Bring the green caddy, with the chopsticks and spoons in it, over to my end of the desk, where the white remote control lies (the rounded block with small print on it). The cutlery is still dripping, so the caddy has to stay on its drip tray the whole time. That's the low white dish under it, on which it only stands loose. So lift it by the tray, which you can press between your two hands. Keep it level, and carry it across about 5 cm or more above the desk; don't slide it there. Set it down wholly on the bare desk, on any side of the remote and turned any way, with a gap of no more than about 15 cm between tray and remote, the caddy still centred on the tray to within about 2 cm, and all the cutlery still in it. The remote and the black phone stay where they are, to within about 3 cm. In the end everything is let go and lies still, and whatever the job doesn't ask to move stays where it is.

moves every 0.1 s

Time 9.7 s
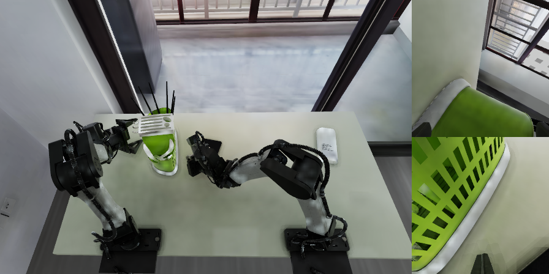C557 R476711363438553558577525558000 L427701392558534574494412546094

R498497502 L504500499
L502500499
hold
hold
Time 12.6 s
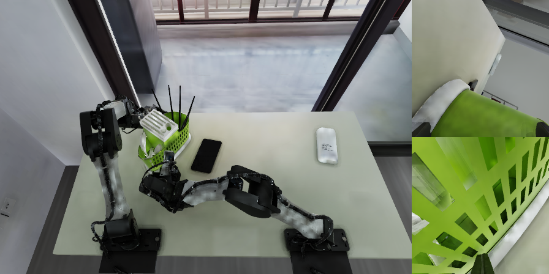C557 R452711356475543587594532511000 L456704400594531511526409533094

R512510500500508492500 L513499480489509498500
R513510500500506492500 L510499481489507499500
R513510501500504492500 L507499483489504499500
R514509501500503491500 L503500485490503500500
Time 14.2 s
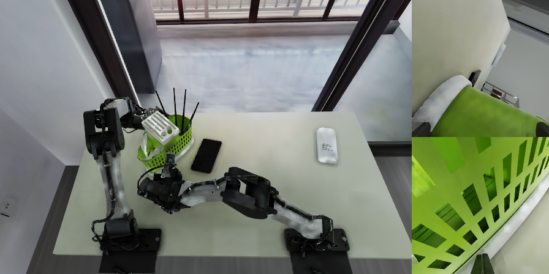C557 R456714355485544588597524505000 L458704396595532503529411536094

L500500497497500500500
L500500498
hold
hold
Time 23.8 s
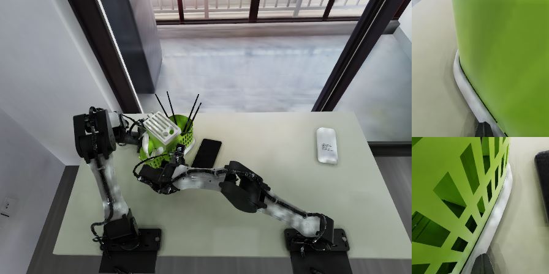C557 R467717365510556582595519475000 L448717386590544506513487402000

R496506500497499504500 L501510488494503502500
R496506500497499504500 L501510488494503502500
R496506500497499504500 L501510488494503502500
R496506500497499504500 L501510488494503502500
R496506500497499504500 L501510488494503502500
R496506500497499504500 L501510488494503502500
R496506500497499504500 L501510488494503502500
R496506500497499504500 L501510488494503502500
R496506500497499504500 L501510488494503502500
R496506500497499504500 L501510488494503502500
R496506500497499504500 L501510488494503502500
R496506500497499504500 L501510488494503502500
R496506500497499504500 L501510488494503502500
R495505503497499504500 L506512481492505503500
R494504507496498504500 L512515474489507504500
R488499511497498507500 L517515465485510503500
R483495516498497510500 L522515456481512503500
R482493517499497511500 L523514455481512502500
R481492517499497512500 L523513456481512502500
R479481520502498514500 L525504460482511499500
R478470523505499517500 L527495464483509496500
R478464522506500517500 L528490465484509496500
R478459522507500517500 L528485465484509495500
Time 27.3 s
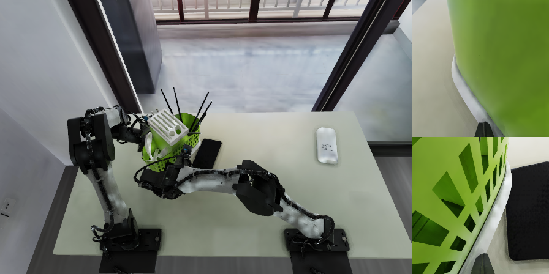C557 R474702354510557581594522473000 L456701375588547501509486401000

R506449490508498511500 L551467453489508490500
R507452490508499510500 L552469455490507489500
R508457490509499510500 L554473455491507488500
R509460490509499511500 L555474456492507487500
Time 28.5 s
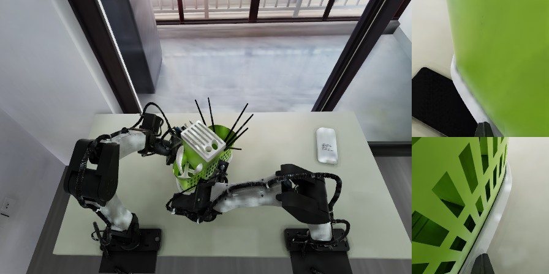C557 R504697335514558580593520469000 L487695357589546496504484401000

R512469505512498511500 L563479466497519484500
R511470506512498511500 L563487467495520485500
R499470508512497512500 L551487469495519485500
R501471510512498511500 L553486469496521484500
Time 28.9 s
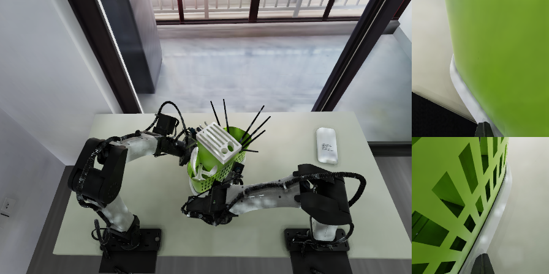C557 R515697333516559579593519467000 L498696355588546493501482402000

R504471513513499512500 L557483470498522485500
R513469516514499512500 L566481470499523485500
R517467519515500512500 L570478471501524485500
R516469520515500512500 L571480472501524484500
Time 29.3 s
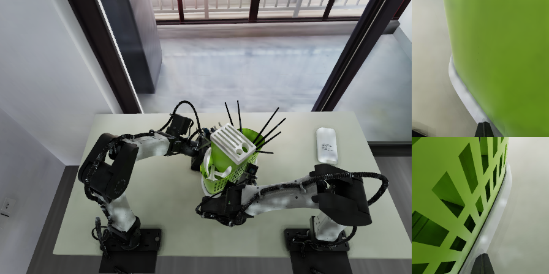C557 R527698332518560578592519464000 L510697354588547489498480402000

R514471521515500512500 L570484471501525484500
R511477521515499512500 L569489470502525484500
R509480521515499513500 L568493469502525485500
R505484521515499514500 L565498468502525485500
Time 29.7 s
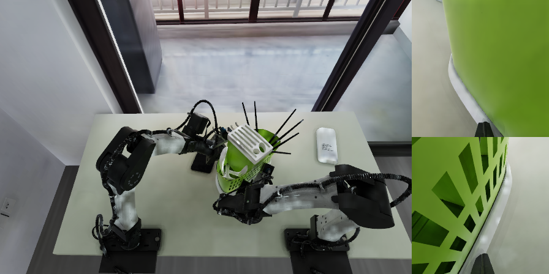C557 R539701333520561577590519461000 L523700356587547485494480402000

R502487521515499514500 L563502468502524485500
R499490521515499514500 L560506467503524485500
R496492521516499514500 L558508466503523485500
R493495521515499513500 L556510465503523485500
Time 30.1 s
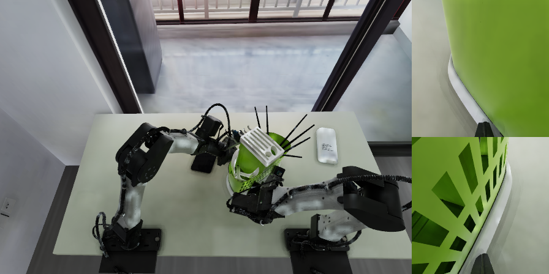C557 R549709334521562576589519459000 L533708357586547482491479403000

R492497521515499512500 L553511465503522485500
R489498521515498511500 L550511464503522485500
R487499520515498511500 L547510463504521485500
R484496520514498511500 L543509462504521486500
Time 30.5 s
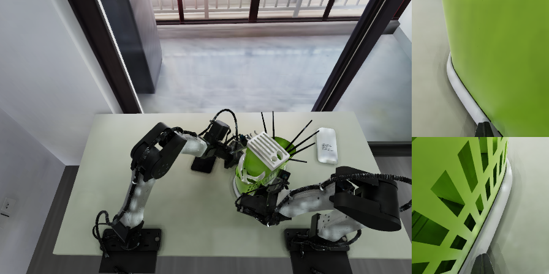C557 R555717335523561576589519458000 L539715358586547481490479403000

R482494519514498511500 L540507461503521486500
R482493516512498509500 L534510465502519488500
R484498511509498508500 L529516466500517491500
R487498507506498507500 L521514472500513494500
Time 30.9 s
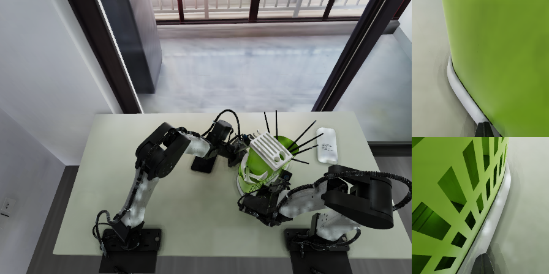C557 R558717337525555579590517459000 L543716361588545484489485402000

R489498503503499507500 L516512477499510496500
R491499501501499507500 L513511480499509497500
R494499500500499506500 L510511484499507498500
R496499499500500505500 L509511488499505499500
R497499498499500505500 L507510490500504499500
R499499497499500504500 L505510493500504499500
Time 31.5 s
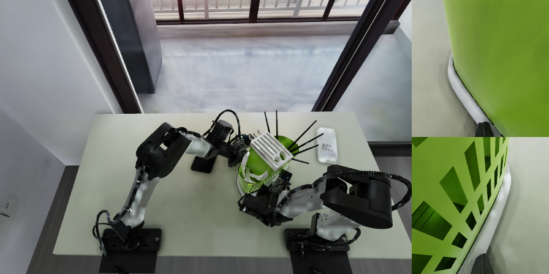C557 R558717337525555580590518459000 L543716361588545484490486402000

R500499496499500504500 L504510495500503500500
R501499495499500503500 L503510497500502500500
R502499495498500503500 L501509500500501500500
R503500494498500503500 L501508501500501500500
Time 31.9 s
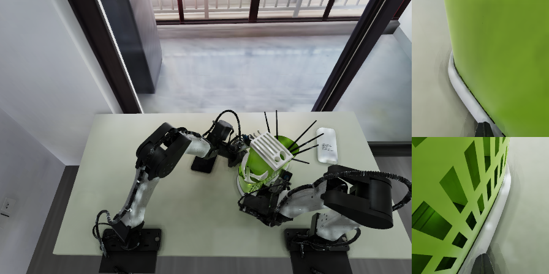C557 R558717337525555579590518459000 L543717361588546485490486401000

R503500494498500503500 L501507501
R503499495 L501507501
R504499495 L502506501
R504500495 L502505501
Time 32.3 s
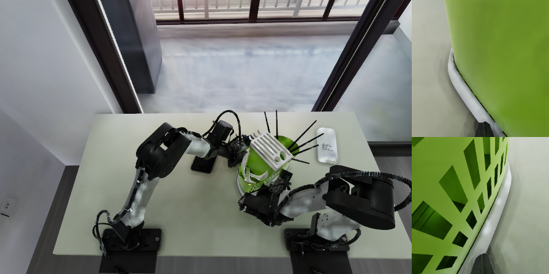C557 R558717337524556579589519459000 L543717361587547485491486401000

R504500495 L502505501
R504499496 L502505501
R504499497 L502504502
R504499498 L501504502
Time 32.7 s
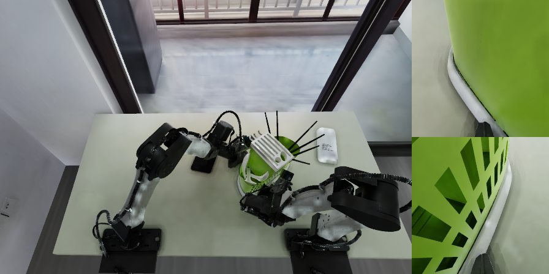C557 R558717336523558578589520459000 L543717360587547485490486401000

R504499499 L501504503
R504499499 L501504503
R503499499 L500504503
R502499500 L499504503
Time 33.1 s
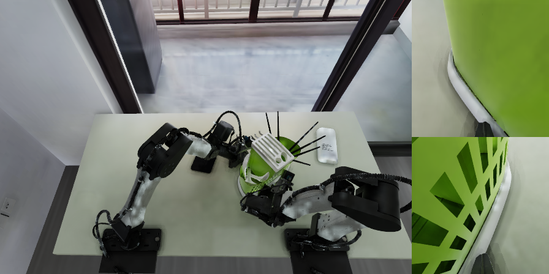C557 R559717336524558578589520458000 L544717360588545483488487402000

R501499500 L498504504
L498504504
L497504503
L497504503499498502500
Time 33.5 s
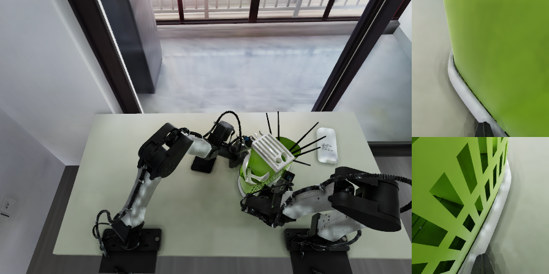C557 R559717336524558578589519458000 L544717360588544482487487402000

L497504503499497502500
R501498498502499500500 L496503504499498501500
R502497495503498500500 L495502506498498501500
R502495491504497500500 L493500508497498500500
R502492489504496501500 L492498509495498499500
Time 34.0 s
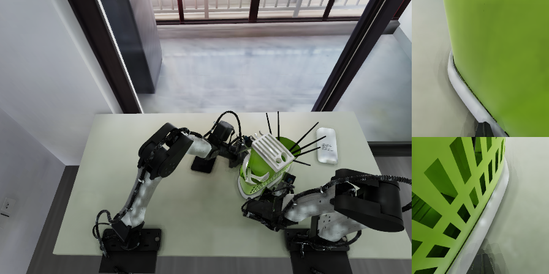C557 R559717333522557579591519462000 L544717360588544482486486402000

R501488488505493500500 L486494515494498498500
R500484488506492499500 L480490521494498498500
R499480488507489497540 L475483525494498498540
R498478488508488496540 L473475525495499498540
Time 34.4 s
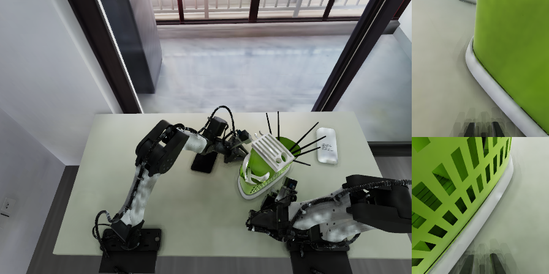C557 R558714328512555583595519474027 L538716366589542482489481402027

R499476488509486494540 L472468521497501498540
R499476490509486493540 L473463517499502498540
R501480494508490494540 L480462511501503498540
R500477494508488494529 L481457509502502497527
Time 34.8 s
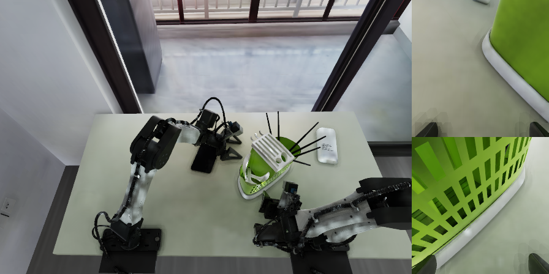C557 R557709323501550587598515490085 L531714372589542481490476403086

R497475491509485493513 L480451508503502497512
R495475492508485494505 L484450508503502496500
R497478495508489494500 L489450508505502495500
R498481498507493496500 L495453505506502495500
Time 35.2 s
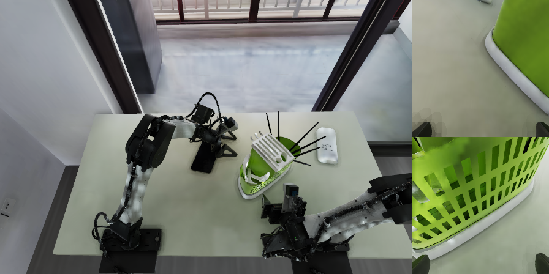C557 R556705320491546588599508506093 L526712375588543480491474404094

R496482498506493496500 L497456501506503495500
R494484499505495499500 L498457502506502494500
R492483498505495500500 L498455504506502494500
R491483497505493499500 L497454506507502493500
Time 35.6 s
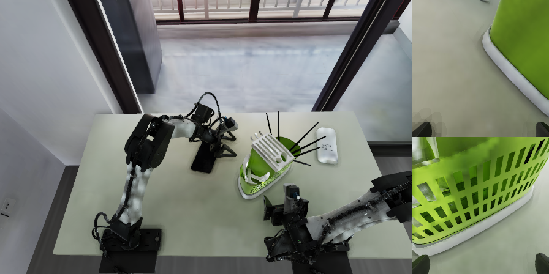C557 R557703319488544589599504512093 L526711374587544479491473404094

R491484497504495500500 L497454506507501493500
R491486498503497502500 L498455505507501493500
R492487499503498502500 L499457504507501493500
R491488499503499503500 L500458503506502493500
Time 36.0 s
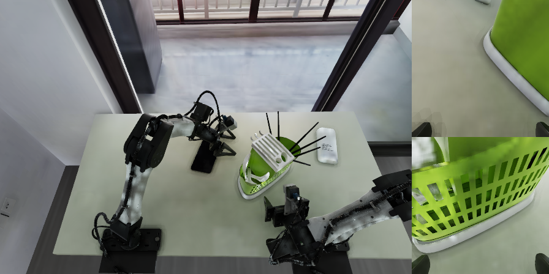C557 R557702319486544589599502515093 L525710375587544479491473404094

R491489500503499503500 L500459503506502494500
R491489500502499504500 L500460503506502494500
R493491500502499503500 L500462504507501494500
R496494500 L500470504506501495500
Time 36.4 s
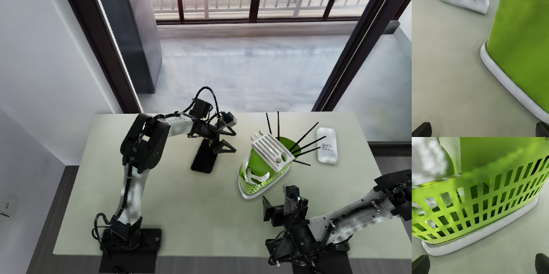C557 R555700319484542589599505516093 L525703375589541480489477403094

R498497500 L500483502503501497500
L501496501
L500504499
L499505499
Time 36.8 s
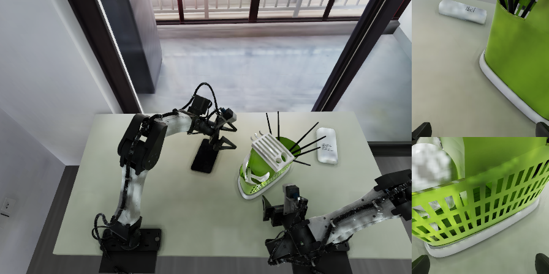C557 R554699319483541590599505516093 L525699376590539480487480403094

L500505499
L500505499
L500504500
L500504500
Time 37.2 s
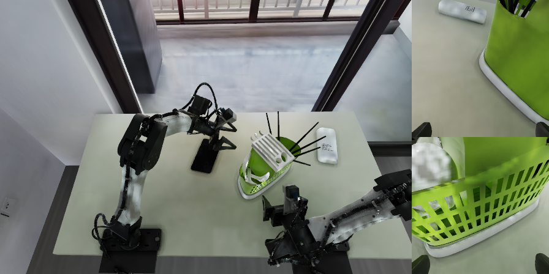C557 R554699319483541590599505516093 L525699376590539480487479403094

L500504500
L500504500
L500504500
L500504500
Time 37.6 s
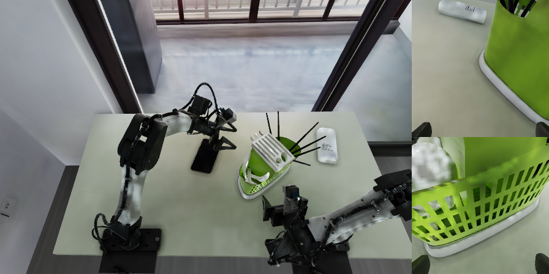C557 R554699319484541590599505516093 L525699376590539480487479403094

L500504500
L500504500
L500504500
L500504500
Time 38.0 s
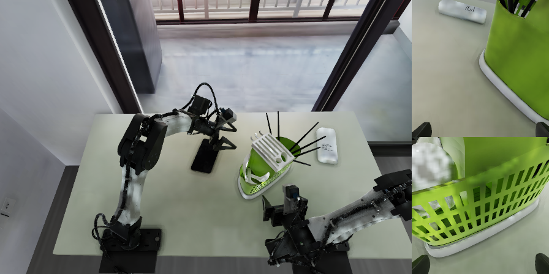C557 R554699319484541590599505516093 L525699376590539480487479403094

L500504500
L500503500
L500503500
L500503500
L500503500
done
